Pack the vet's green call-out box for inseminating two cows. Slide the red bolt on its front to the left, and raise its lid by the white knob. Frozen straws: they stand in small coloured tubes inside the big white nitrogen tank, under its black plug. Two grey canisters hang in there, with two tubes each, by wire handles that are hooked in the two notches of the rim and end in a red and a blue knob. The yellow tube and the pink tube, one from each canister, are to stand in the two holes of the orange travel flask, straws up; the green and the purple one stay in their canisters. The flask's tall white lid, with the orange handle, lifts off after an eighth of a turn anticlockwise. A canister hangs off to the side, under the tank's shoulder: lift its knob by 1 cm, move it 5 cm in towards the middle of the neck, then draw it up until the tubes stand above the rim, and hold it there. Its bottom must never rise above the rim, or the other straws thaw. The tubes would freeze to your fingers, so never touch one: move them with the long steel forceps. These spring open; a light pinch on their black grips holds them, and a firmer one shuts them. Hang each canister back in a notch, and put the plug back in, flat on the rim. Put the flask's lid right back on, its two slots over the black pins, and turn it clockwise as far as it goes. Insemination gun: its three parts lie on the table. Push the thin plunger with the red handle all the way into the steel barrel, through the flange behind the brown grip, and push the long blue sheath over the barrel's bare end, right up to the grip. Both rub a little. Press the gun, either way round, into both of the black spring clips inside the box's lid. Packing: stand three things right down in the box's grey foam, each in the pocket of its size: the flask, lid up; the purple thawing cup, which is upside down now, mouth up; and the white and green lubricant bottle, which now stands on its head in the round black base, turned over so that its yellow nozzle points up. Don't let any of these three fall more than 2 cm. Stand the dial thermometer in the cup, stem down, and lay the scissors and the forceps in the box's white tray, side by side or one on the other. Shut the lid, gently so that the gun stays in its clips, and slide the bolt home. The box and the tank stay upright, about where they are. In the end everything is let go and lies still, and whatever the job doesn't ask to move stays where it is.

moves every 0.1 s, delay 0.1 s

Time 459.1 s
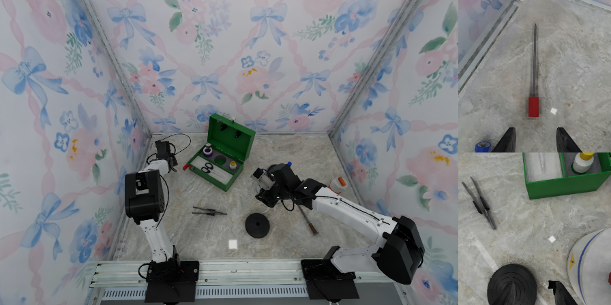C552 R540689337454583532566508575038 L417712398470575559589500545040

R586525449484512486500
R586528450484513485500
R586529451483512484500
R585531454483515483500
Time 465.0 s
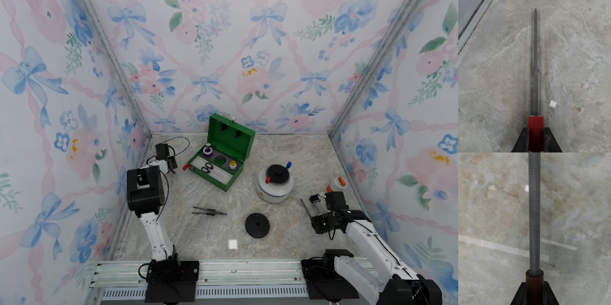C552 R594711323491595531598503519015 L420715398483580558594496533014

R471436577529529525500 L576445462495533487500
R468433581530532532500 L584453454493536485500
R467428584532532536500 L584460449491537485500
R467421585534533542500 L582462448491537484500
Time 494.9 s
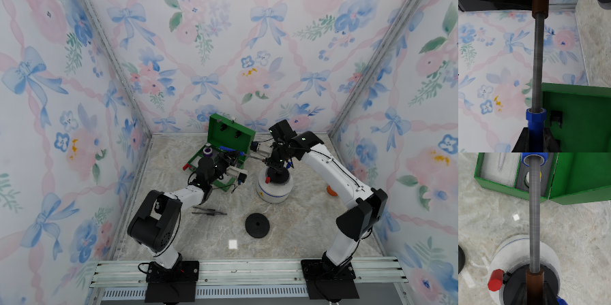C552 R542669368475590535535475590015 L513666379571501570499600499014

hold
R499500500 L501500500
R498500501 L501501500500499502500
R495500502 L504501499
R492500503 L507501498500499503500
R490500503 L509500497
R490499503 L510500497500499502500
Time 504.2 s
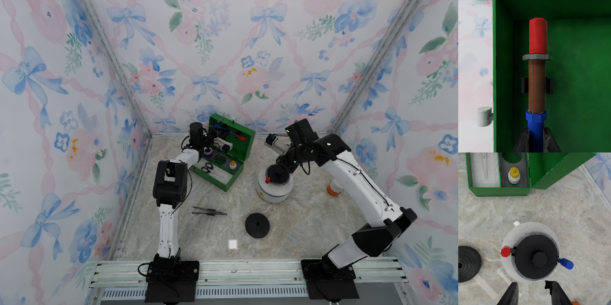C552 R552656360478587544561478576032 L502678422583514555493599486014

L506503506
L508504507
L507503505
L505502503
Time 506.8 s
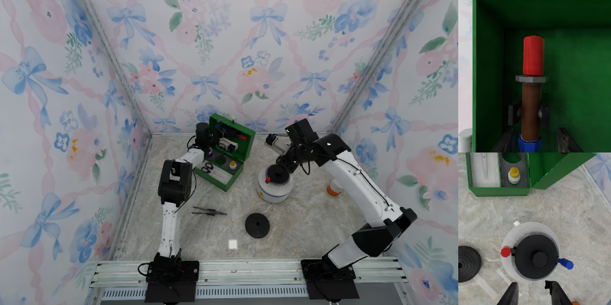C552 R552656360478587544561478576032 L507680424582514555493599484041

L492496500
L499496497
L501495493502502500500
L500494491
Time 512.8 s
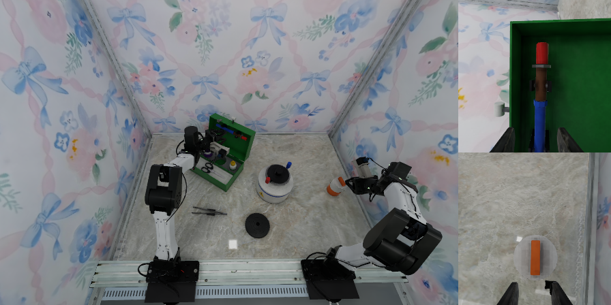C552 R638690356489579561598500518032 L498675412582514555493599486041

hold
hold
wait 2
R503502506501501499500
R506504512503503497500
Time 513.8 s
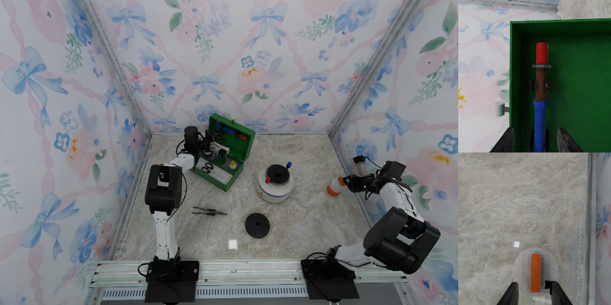C552 R636694362489576564598499518032 L498675412582514555493599486041

R503528509496503500500
R504520505496502500500
R506513503497502499500
R506511501497502499500
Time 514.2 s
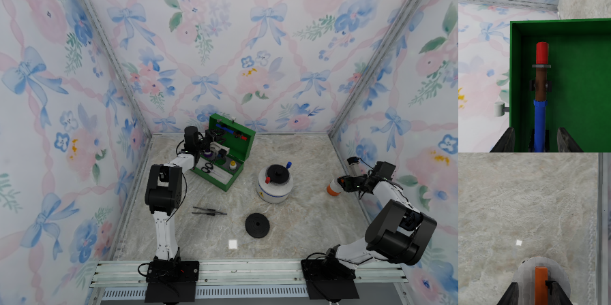C552 R635699364488577562598500518032 L498675413582514555493599486041

R506510501497502499500
R505510500497502500500
R505510500497502500500
R505510500497502500500
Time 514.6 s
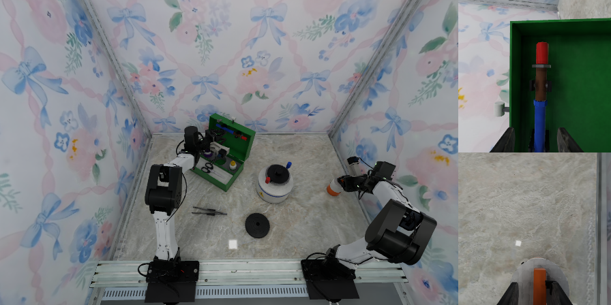C552 R636699364489577563598500517032 L498675413582514555493599486041

R504509499497502500500
R503505499
R502501500
hold
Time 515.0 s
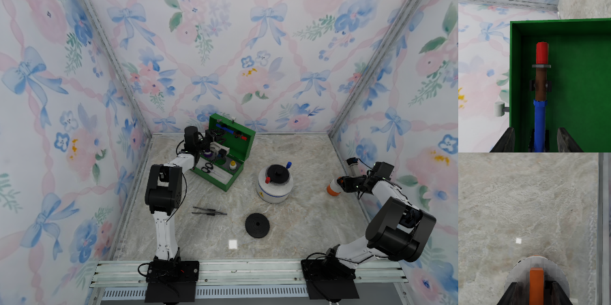C552 R637702364490579561599501516032 L498675413582514555493599486041

hold
hold
hold
R500500501500500500474 L504501490494500497540
R499500501500499500474 L508502480488500494540
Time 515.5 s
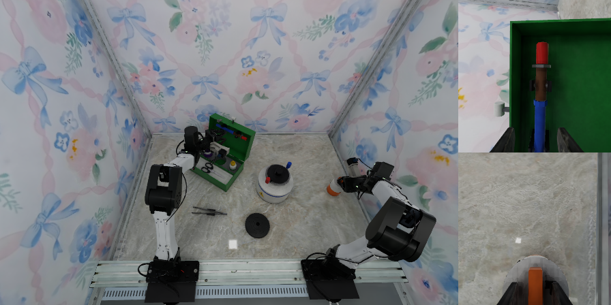C552 R637702364490579560599501515018 L498676412582514555494599485059

R499500500500499500488 L517503456480502491524
R498500499500499501495 L525492437477503489500
R496497495498499502495 L534483424475505487500
R494494492496499503495 L536481423474505486500
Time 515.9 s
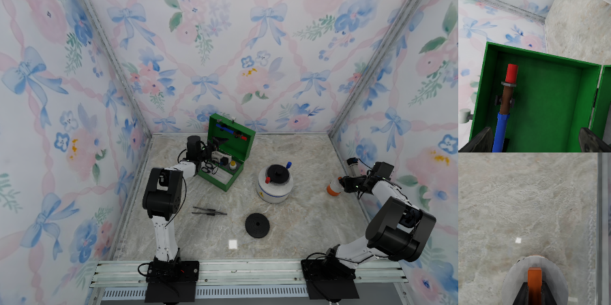C552 R637702364490579560599501515012 L504684395585522549501591458083

R490480491497497503490 L534491426471505487500
R487467491498494501490 L533502429469504487500
R471462483501488500490 L535508432469504487500
R458458478505481498490 L537509434469503487500
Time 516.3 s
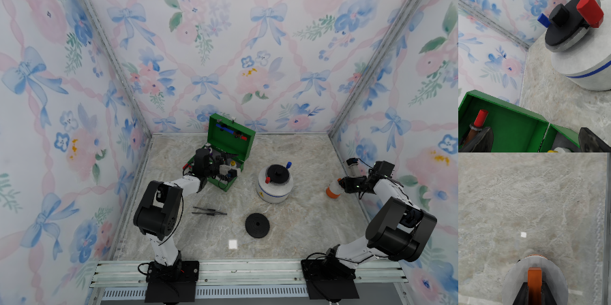C552 R634700360486583554598506517012 L516687370590526535506571430083

R439463466507476498490 L540508439470503487500
R426475456505472500490 L542507443471502486500
R418487449502471503490 L547508447472502486500
R418491448501471504490 L550513450471502487500
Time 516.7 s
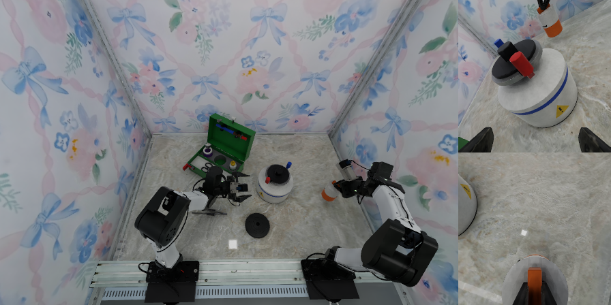C552 R616692349477582552592501539012 L530695347594527521507543410083

R421489452502473504490 L553522454470502489500
R424488453503474503490 L554528457470502492500
R429487460505476503490 L551526465475502494500
R436489465506477503490 L548521473480501494500
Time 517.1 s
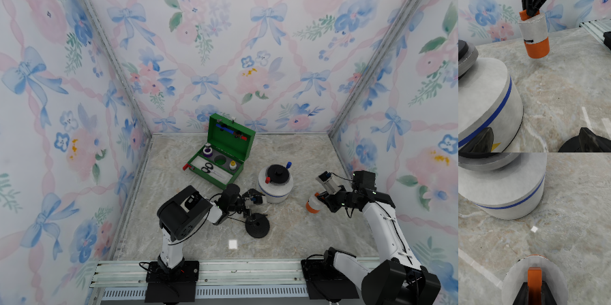C552 R592690335463582544577500564012 L546710329595529505502510401083

R453498477506483503490 L546510488489500494500
R468506486506488503490 L545504497495499494500
R485517494504495503490 L538497501499500494500
R493521501505498502490 L532494502502500494500
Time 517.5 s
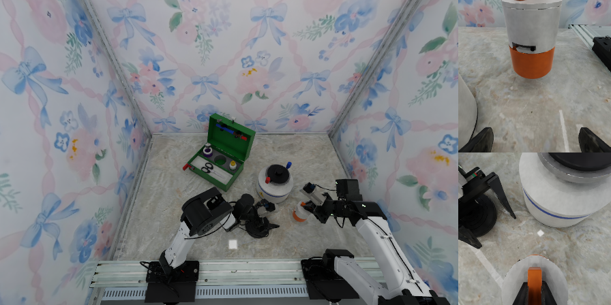C552 R580694326455581537565501576012 L559717325596528500501497400083

R496517505506499502490 L519492503503500495500
R497512506506499502490 L512492503503500496500
R497505507506500502490 L507492503503500496500
R497503506506500502490 L507491503503500496500
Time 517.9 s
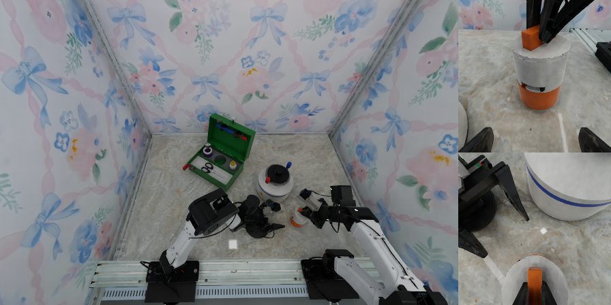C552 R580702325455581536565502576012 L563717325596527501501497400083

R497500505505499502490 L506492502503500496500
R497500502504499502490 L506492502503500497500
R498500500502499502490 L505493501503500497500
R498500499 L504495500502501498500
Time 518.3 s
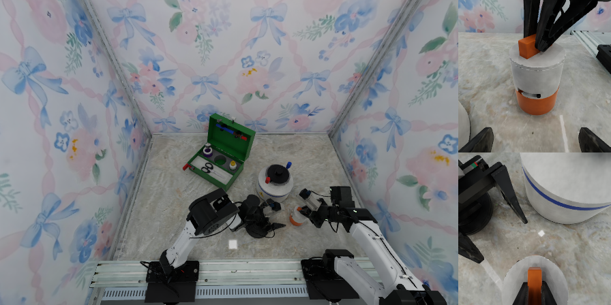C552 R580702327454580539565501576012 L564716325597525501502498400083

R498500499 L502498500
R497500499
R498500499
R498500498
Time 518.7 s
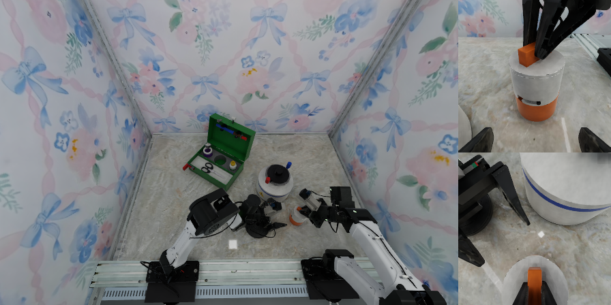C552 R579702327454579539565500576012 L564715326597524501502499400083

R499500498
R499500498
R499500498
hold
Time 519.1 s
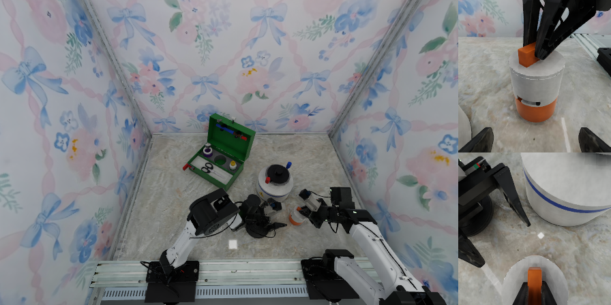C552 R579702327453579540565500576012 L564715326597524501502499400083

hold
hold
hold
hold
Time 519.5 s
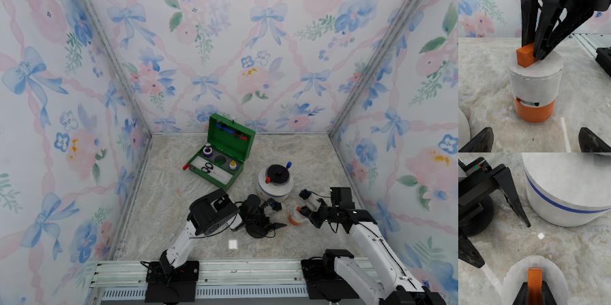C552 R579702327453579539564500577012 L565715325597524501501499400083

L504503501500499501500
L509506502499498501500
L520511503
L528515502499498502500
L532515501499498502500
L531513500498498502500
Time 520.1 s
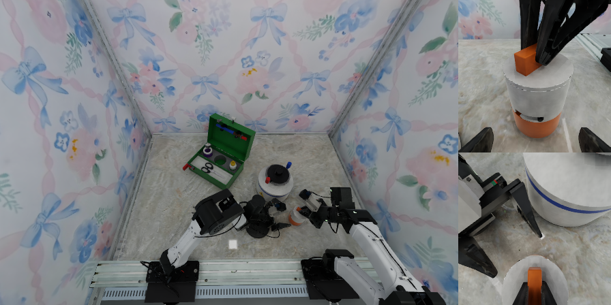C552 R579702326452579539564501577012 L573718326597523500500501400083

L523510501498498502500
L516508502498498502500
L507507502498497502500
L503506503498497502500
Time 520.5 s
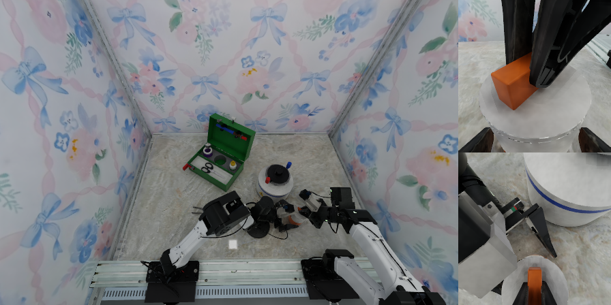C552 R579702326452579539564501577012 L579719326597523499499502400083

L501505502498497502500
L501504501498498502500
L501504501498498502500
L501503501498498502500
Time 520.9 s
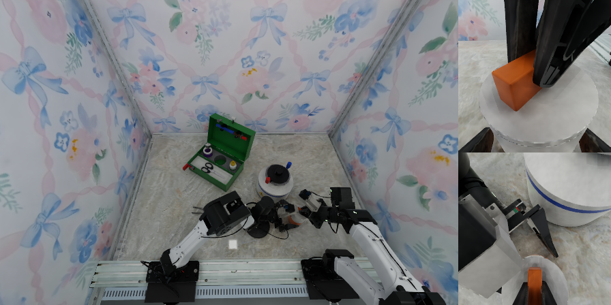C552 R579702326452579539564501577012 L579720326597523500499501400083

L501503501498498501500
L500502501
hold
hold
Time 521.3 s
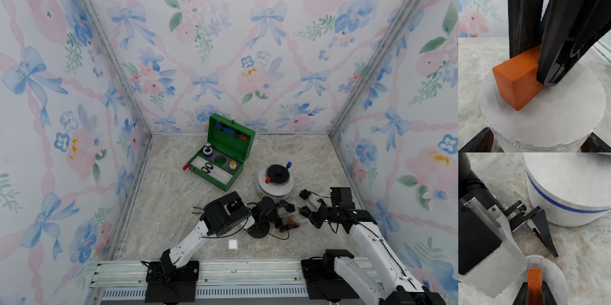C552 R579702326452579539564501577012 L579721326597524501501500400083

hold
hold
L500500500500500500476
L500500499500500500476
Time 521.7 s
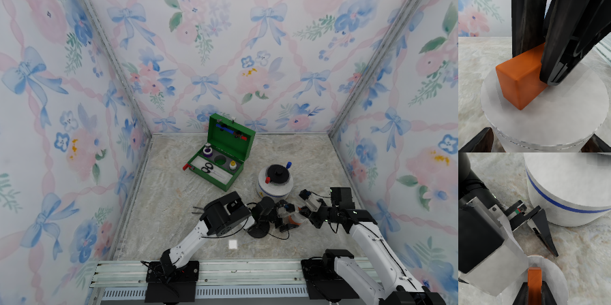C552 R579702326452579539564501577012 L579721326597524501501499400073

L500500499500500500486
L499500501501500500495
R498500498501495500490 L499500501500500500495
R496500496502491500490 L499500501501500500495
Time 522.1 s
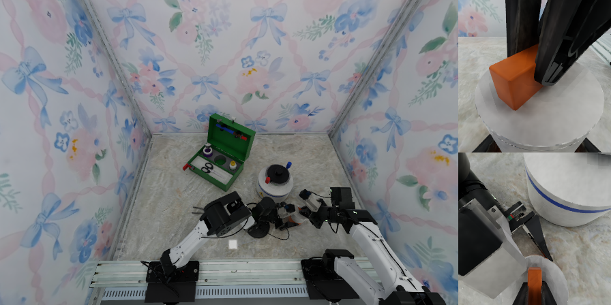C552 R579702326452579539564501577012 L579721325597524500500499400063

R496500495502484500490 L499500501501500500505
R495500495501478500490
R496499496502471499490
R496499496502468499490
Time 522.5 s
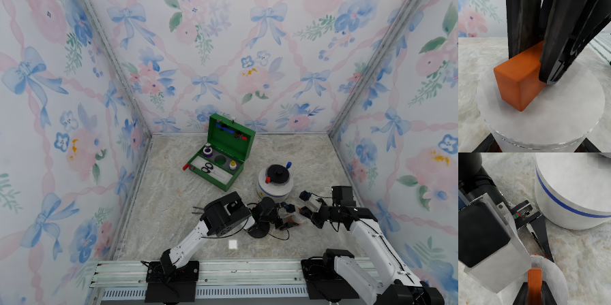C552 R579702326447579532552500586012 L580721325597524500500500400063

R497499495502466499490
R497500493502465500490
R498500492501464500490
R498500491501464500490
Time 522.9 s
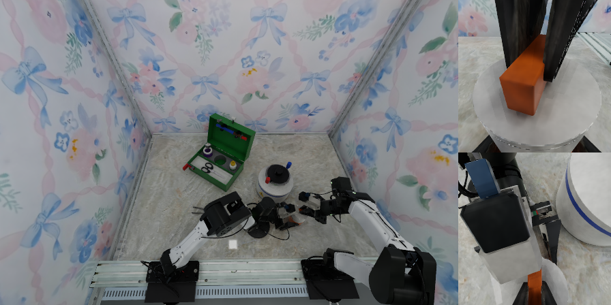C552 R579702326440579514523501597012 L580721325597524500501499400063

R499500493501466500490
R499500494500469500490
R499500496500477500490
R499500499500484500490
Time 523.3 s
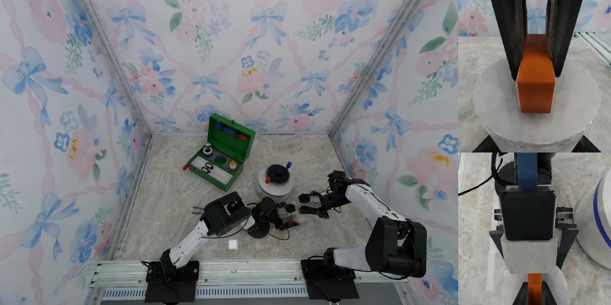C552 R579702326438578496496502600012 L580721325597524501501499400063

R499500499501492499490
R500500500500496499490
R500498499500499499490
R499496497499500499490
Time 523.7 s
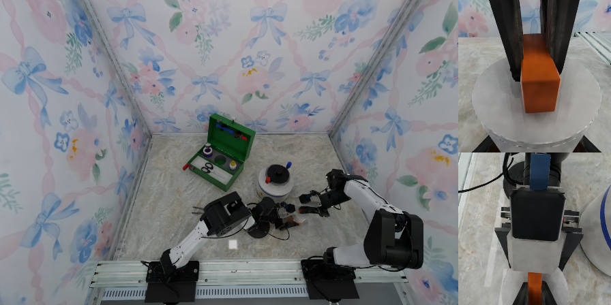C552 R579702326438578493491502600012 L580721325597524501501500400063

R499493497
R499489497
R500487498500500499490
R500487499
R500490499
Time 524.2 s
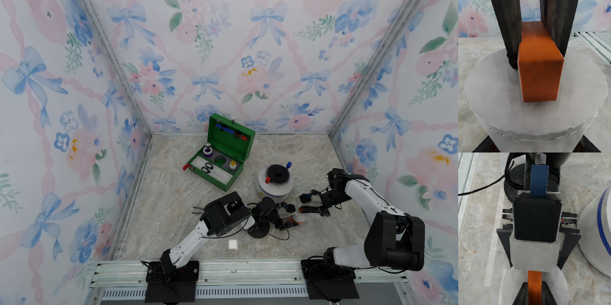C552 R579699326438578494491501600012 L580720325597524501501500400063

R500493500
R499495499 L500500499499500500521
R499496498 L500499499499500500521
R499497498 L495495499500501499513
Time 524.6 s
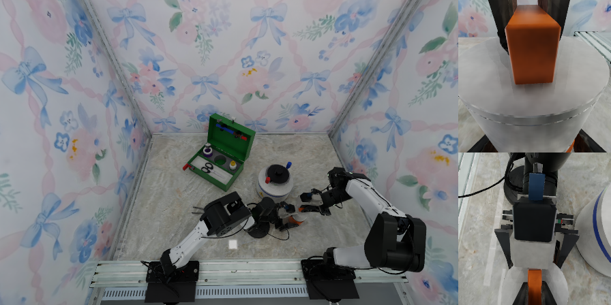C552 R579698326438578494491500600012 L579721325597525501501500400083

R500497498 L490491499500502498500
R499494495498500500490 L476485498
R499492492496500500490 L466475501501501496500
R499482492497500500490 L464471504501500497500
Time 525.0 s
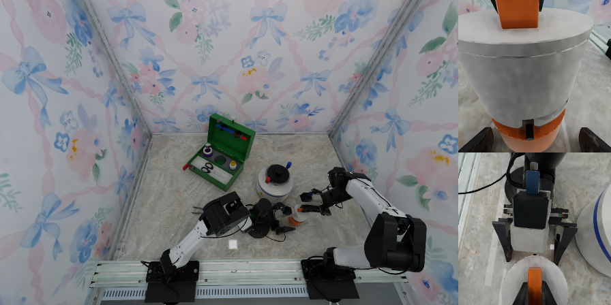C552 R579697326438578493491502600012 L572723323596527499500498400083

R499474493 L470471506501499497500
R500471499500500499490 L484475505502500496500
R500474501501500499490 L494478502502501495500
R500485500 L501481500502502495500
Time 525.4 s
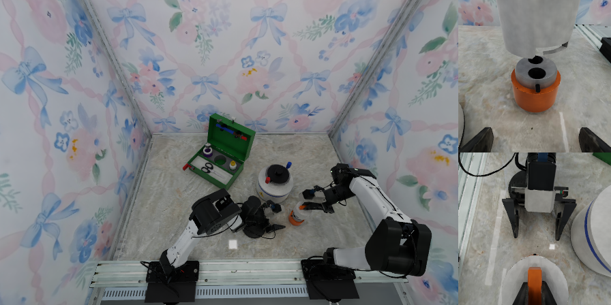C552 R579688327438578495492499600012 L563720325596529501502497400083

R499494497 L503481500502502495500
R499499496 L503481502502501495500
R499500497 L503481502503501495500
R500500498 L503481502503501495500
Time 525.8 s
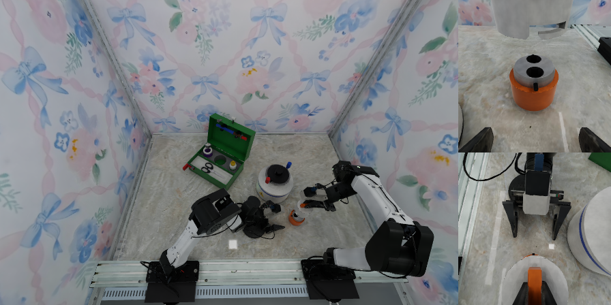C552 R579687326438578495492500600012 L563720325596528501501497400083

R500500498 L503483502502501496500
L502487502502500497500
L501493502
hold
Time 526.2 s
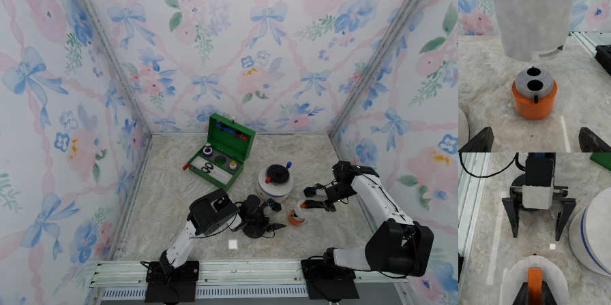C552 R579687326438578494492501600012 L564715325597524501501500400083

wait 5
R510504510502505500490
R519508520504509499490
R540516535504520499490
R557523548503529498490
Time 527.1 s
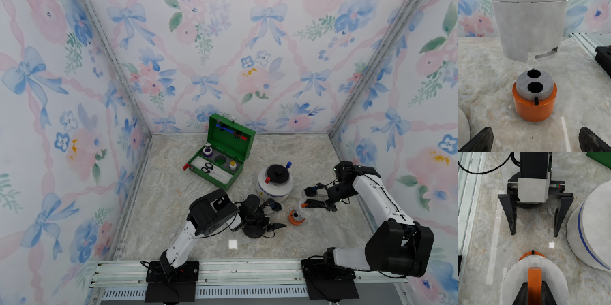C552 R583688329439579500499499600012 L564715325597524501501500400083

R566527553502532499490
R567527553503532499490
R555526545505524498490
R545527537506518498490
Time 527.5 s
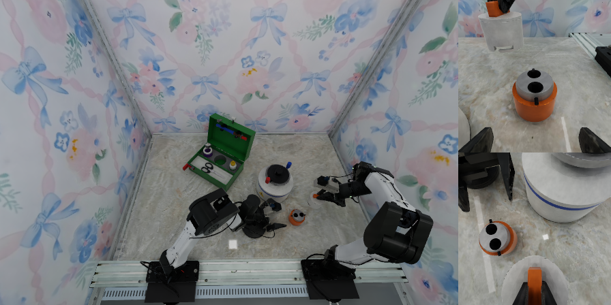C552 R602696342443580519532500595012 L564715325597524501501500400083

R527531525504510499490
R516535515502506500490
R506533505500504501490
R502529498498503502490
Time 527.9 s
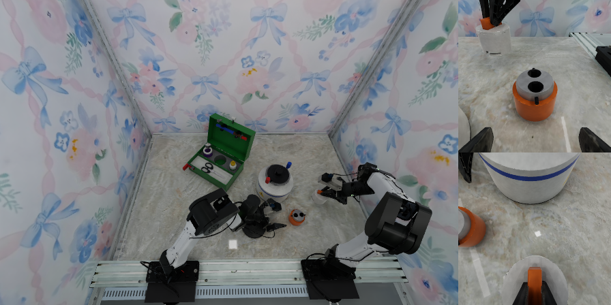C552 R608704347445580525539498592012 L564715325597525501501499400083

R502520499499502502490
R503514501
R503512501
R502511500
